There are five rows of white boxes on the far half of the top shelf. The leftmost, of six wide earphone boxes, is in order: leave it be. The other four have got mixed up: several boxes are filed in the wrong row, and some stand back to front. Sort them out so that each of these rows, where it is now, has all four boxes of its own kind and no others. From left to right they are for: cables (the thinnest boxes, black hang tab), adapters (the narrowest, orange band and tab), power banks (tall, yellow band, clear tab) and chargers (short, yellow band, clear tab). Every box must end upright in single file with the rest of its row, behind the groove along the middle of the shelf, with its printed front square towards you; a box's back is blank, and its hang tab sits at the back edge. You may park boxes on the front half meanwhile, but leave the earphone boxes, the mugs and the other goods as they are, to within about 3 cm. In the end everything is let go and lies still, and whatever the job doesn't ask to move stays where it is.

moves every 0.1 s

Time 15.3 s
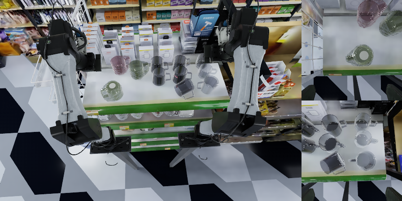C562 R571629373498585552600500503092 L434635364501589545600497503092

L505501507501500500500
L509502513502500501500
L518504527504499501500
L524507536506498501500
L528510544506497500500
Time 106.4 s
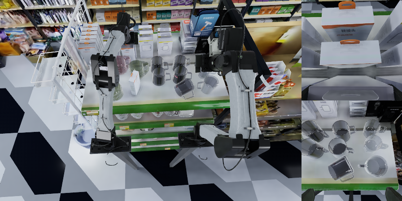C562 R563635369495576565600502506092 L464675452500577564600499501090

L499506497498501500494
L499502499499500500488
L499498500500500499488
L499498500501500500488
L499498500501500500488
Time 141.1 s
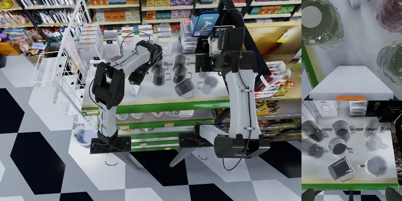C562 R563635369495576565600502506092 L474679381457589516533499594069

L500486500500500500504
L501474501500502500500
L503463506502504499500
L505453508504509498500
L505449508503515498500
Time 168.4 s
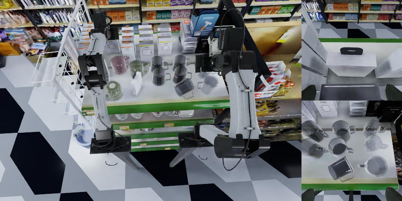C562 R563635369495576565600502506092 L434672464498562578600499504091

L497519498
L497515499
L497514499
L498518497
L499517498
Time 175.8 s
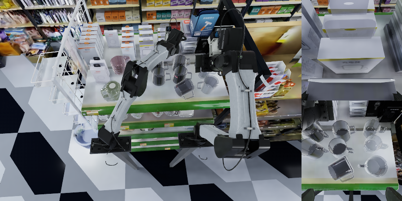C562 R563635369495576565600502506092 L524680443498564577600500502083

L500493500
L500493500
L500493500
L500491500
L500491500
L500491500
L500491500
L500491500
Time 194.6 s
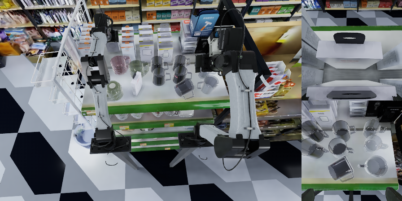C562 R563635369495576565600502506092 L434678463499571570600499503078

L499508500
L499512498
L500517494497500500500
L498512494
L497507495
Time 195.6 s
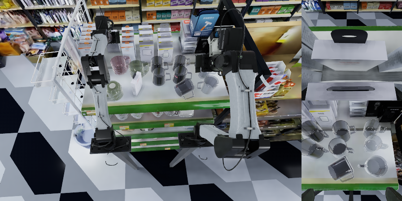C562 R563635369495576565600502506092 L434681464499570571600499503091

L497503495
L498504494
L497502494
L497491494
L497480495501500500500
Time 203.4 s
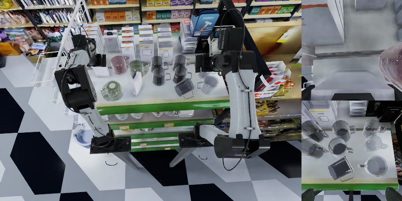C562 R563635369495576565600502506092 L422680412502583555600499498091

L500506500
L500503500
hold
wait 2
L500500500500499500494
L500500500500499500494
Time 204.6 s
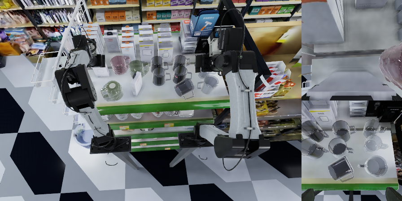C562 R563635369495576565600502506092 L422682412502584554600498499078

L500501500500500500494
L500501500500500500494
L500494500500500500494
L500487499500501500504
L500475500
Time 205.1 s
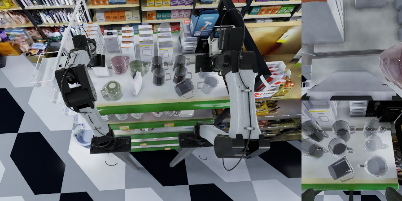C562 R563635369495576565600502506092 L422682411503585553600497499078

L500463502
L500447506504501501500
L498434510507501502500
L497425510509501502500
L496422508510501502500
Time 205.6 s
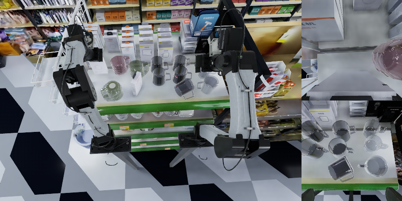C562 R563635369495576565600502506092 L422667410504587549600496499078

L497420506511501502500
L498419504511501502500
L502420506511500502500
L505422509511500501500
L519448523509498501500
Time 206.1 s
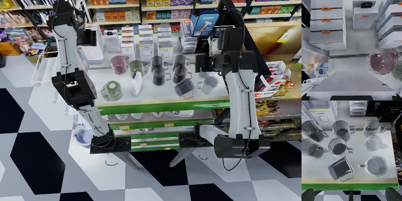C562 R563635369495576565600502506092 L422640411502582557600498499078

L533473536508497501500
L541499546506496500500
L535513550505494500500
L516518550506493500500
L503519548507494501500
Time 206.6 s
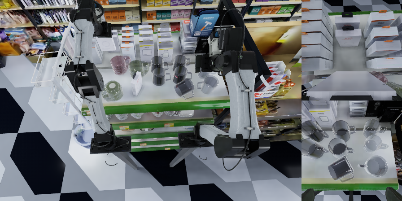C562 R563635369495576565600502506092 L437646432503579561600497500078

L496522539505495501500
L496525531502496502500
L498527524500498501500
L499527522500499501500
L500526521500499501500
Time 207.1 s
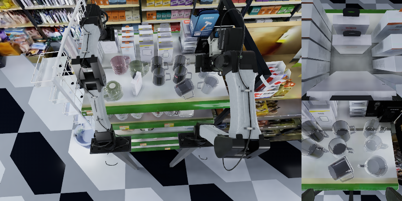C562 R563635369495576565600502506092 L435664443501581559600497503078

L500526520499500501500
L501524518499500501500
L501520519500500502500
L501510516501500502500
L501502515502500502500
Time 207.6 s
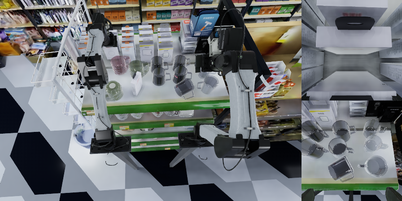C562 R563635369495576565600502506092 L434680447501585552600496504078

L502493511503500502500
L501487508504500502500
L502486506503500501500
L501486505503500501500
L501486505504500501500
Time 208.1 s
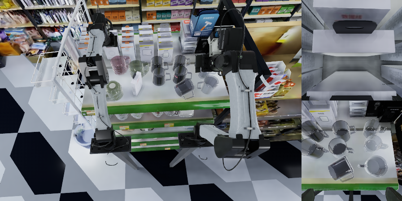C562 R563635369495576565600502506092 L434681449501586552600497504078

L501487505504500501500
L501487505503500501500
L502488503503500501500
L502487504503500501500
L502488504503500501500
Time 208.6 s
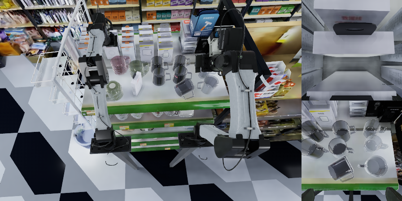C562 R563635369495576565600502506092 L434681449501585552600497504078

L502488504503500501500
L502488504503500501500
L502488504503500501500
L502488504503500501500
L501488504503500501500
L501490503
L500494501
L499497500
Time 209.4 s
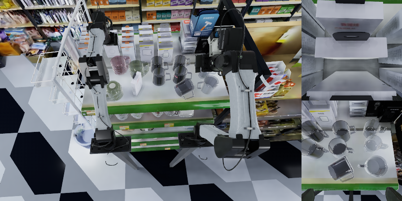C562 R563635369495576565600502506092 L435679450500584554600497503078

L499497500
L499497500
L499497500
L499497500
L499497500
L499497500
L499497500
L500502500
L500507499
L500510498
L501512493
L501503495
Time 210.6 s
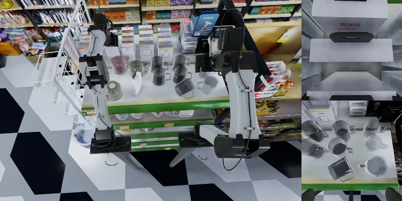C562 R563635369495576565600502506092 L435682451500583555600498504078

L500503493
L500503493
L500503493
L500502493498500500514
L500502493498500500514
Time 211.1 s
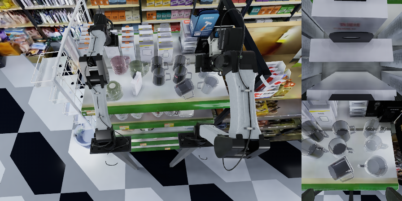C562 R563635369495576565600502506092 L435682451500583556600498504086

L500502493498500500510
L500501494
L500501494
L500498495
L500488496501500500500
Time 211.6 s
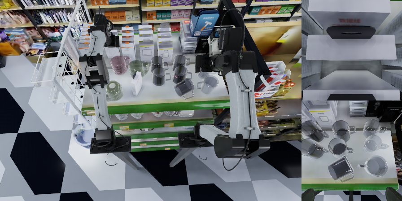C562 R563635369495576565600502506092 L435683451500584554600498504091

L500479496503500500500
L500467496505500500500
L500455497507500500500
L500443497510500501500
L500432499513500501500
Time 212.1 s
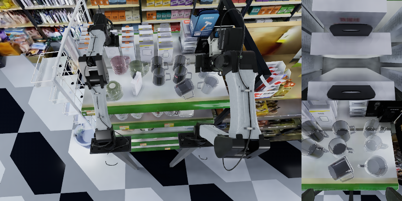C562 R563635369495576565600502506092 L435680450500584555600498504091

L501421498516500501500
L503416497518500501500
L510418485517496501500
L517424473514493501500
L527448454505488500500
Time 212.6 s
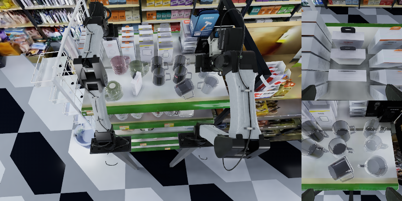C562 R563635369495576565600502506092 L438658447497574567600499506091

L531468446499484499500
L530486441494480498500
L527493440492478498500
L523493441493476497500
L522490441495475497500
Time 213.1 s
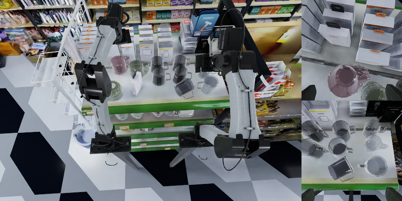C562 R563635369495576565600502506092 L456653422486583554597500525091

L522487442497474497500
L523487443498474496500
L523488445498474495500
L523490445498474495500
L524491447499474494500
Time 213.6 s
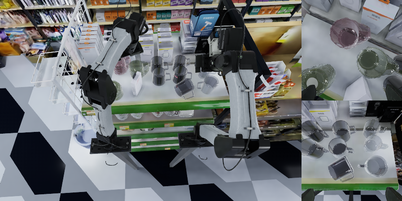C562 R563635369495576565600502506092 L469654397475590535587506549091

L526489450502473493500
L521500459505467492500
L516513468507462493500
L506527478506461495500
L499537484504463498500
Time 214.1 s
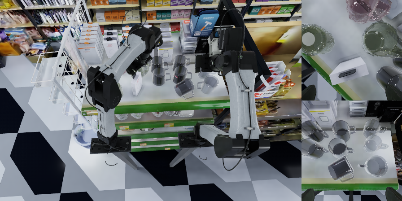C562 R563635369495576565600502506092 L478660383469592525564501577091

L496534490503469500500
L497531494502474501500
L497522497501483502500
L497515498500490502500
L497509498500495502500
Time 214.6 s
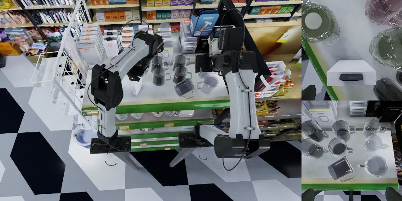C562 R563635369495576565600502506092 L478667381465592519542498591091

L497507498499498502500
L497507498
L497507498499500503500
L497507498499500503500
L496506498498500503500
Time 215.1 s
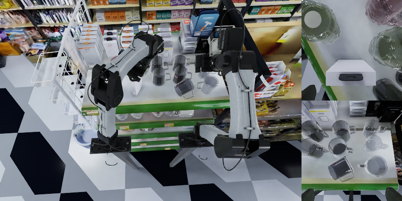C562 R563635369495576565600502506092 L478668381465592519541497591091

L496505498498500503500
L496505498
L497505499
L497505499
L497505499
L497505499
L497505499
L497505499
L497505499
L498504500
L499502500
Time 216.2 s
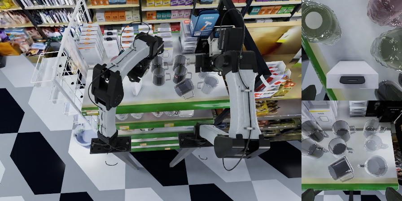C562 R563635369495576565600502506092 L477669381463591518541499591091

hold
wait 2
L498507501
L497515502500501500500
L497518501
L496516500
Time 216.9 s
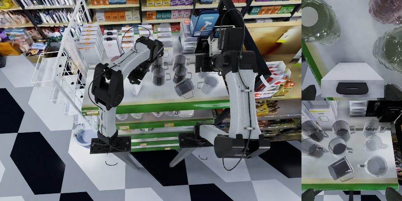C562 R563635369495576565600502506092 L477675381462591517541500591091

L497514500
L498513500
L498512500
L498512500
L497506500
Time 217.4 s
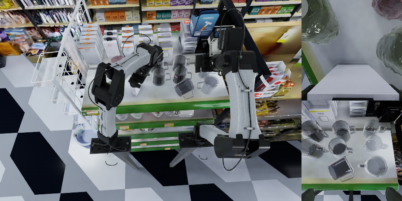C562 R563635369495576565600502506092 L477682381462591517541500591091

L497501500
L498497501
L499496502
L499496502
L499496502
L499496502
L499496502
L499496501
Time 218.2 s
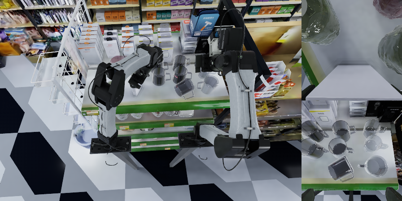C562 R563635369495576565600502506092 L477683381462591517542501591091

L499496501
L499496502
L499496501
L499496501
L499496501
L499496501
L499496501
L499496501
L499496501
L499496501
L499496501
L500497501
L500497501
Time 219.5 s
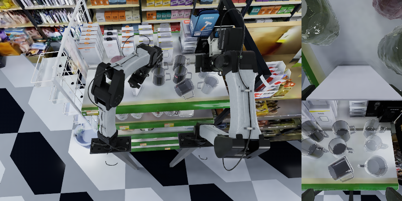C562 R563635369495576565600502506092 L477683381462591517542500591091

L500498501
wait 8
L501499500500500500494
L501499500501500500494
L501500500501500500488
L500500499500500500488
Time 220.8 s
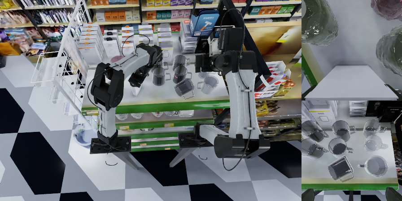C562 R563635369495576565600502506092 L477682381463591518542499591082

L500500499500500500488
L500500499500500500488
L500500498500500500494
L500500498500500500494
L499495498500500500494
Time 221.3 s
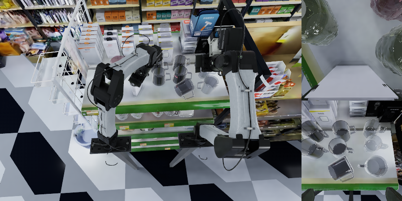C562 R563635369495576565600502506092 L477682381463591519542498591078

L499490498499500501504
L500480500
L501470502
L504460506503501498500
L504456505503501499500
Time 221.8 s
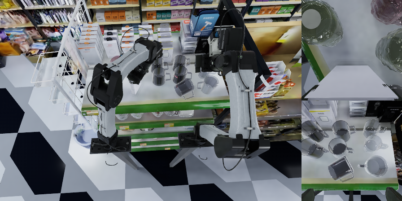C562 R563635369495576565600502506092 L476673380462591517542501591078

L504453506503510498500
L505454506502518499500
L503456505501526500500
L502455505501530500500
L496456510501533501500
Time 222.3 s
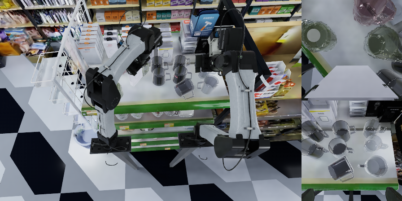C562 R563635369495576565600502506092 L477655382470591528563497578078

L491458514501535503500
L479468526502534504500
L471477535502532505500
L463484541503530506500
L461488541502530507500
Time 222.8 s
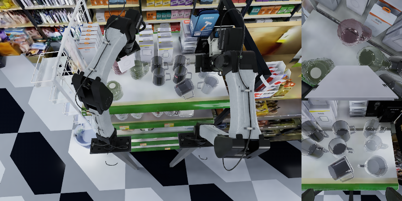C562 R563635369495576565600502506092 L464645396478588543585495553078

L462489540502530506500
L463491539502530506500
L464491542503530504500
L466492545504531503500
L469500551503530503500
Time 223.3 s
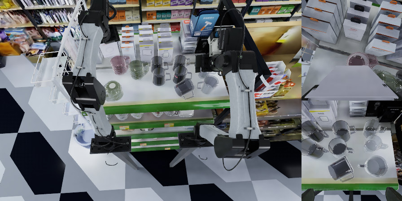C562 R563635369495576565600502506092 L443637411486582556596497528078

L472510554502529502500
L485526556500524501500
L495535556499519499500
L507546545495514498500
L510554535492510497500
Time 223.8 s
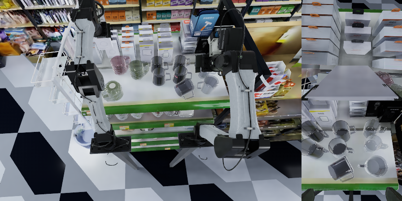C562 R563635369495576565600502506092 L434648429495582556600501508078

L509555524491506497500
L509553521491504497500
L509551517491503497500
L509553516491503497500
L509550515492503497500
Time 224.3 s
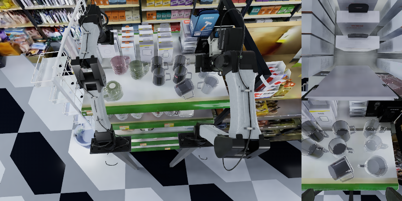C562 R563635369495576565600502506092 L434666434497589546600501506078

L509547514493503497500
L509542512494502497500
L510537511495502497500
L510528509497502497500
L509522507497502497500
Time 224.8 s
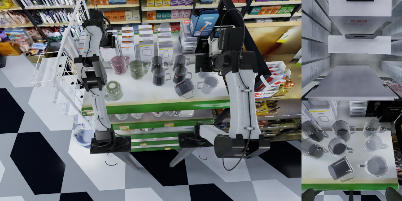C562 R563635369495576565600502506092 L433674436497590543600500506078

L509519505497502497500
L510520504497502497500
L510520504497502497500
L510520503497502497500
L510520503496502497500
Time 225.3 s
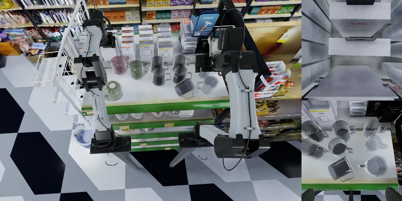C562 R563635369495576565600502506092 L433674437497590544600500506078

L509521502496502497500
L509521502496502497500
L510521502496502497500
L510521502496502497500
L510521502496502497500
L510521502496502497500
L510521502496502497500
L508519502496502497500
L507514501497501498500
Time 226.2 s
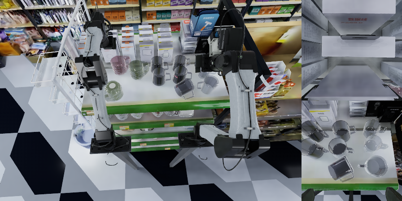C562 R563635369495576565600502506092 L434678437499591541600499505078

L506506501
L505499501
L505498501
L505498501
L505498501
L505498501
L505498501
L504498501
L502498501
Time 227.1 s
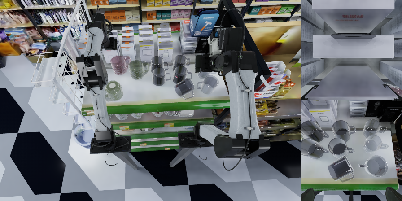C562 R563635369495576565600502506092 L435680437499592540600499504078

L500498501
L500498501
L500498501
L499503500
L497507500
L498510499
L498509496
L498504497
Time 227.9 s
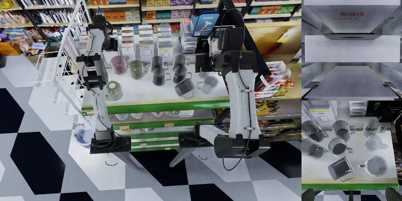C562 R563635369495576565600502506092 L436682438500591541600498504078

L498502497
L498502496
L498502496
L498502496499500500515
L497502496499500500515
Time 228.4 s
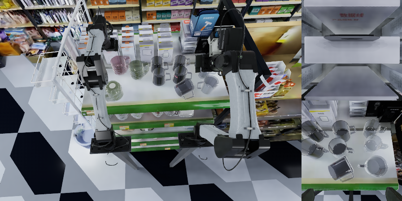C562 R563635369495576565600502506092 L436683438500591541600498504086

L497501496499500500509
L498501496
L497501496
L497500496
L497491497501500500500
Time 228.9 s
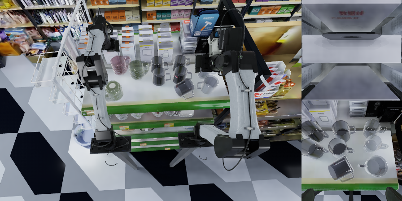C562 R563635369495576565600502506092 L436683438500591541600498504091

L497481497503500500500
L497471498505500500500
L497460498506499500500
L497447499509499500500
L496434503514499501500
L496427500516499501500
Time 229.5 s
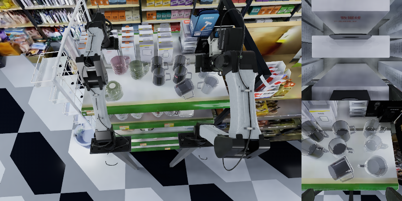C562 R563635369495576565600502506092 L436679437500591541600498504091

L496421496518499501500
L495416487519499501500
L494416478520499501500
L493433459514500500500
L491453445509500500500
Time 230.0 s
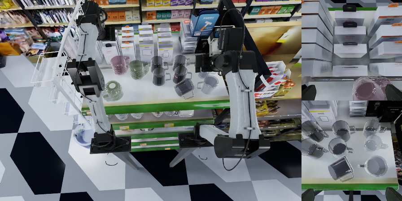C562 R563635369495576565600502506092 L437653431500581559600498503091

L487469439504499500500
L486477439503499501500
L487479442503500501500
L489480443503500501500
L489480446504501501500
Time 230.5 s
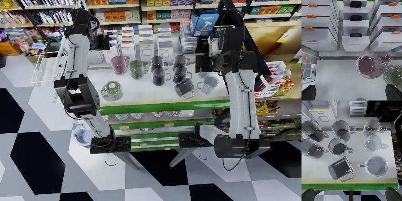C562 R563635369495576565600502506092 L434646408500580560600497504091

L490482446503501501500
L491485448
L492487450
L493488453
L493489454
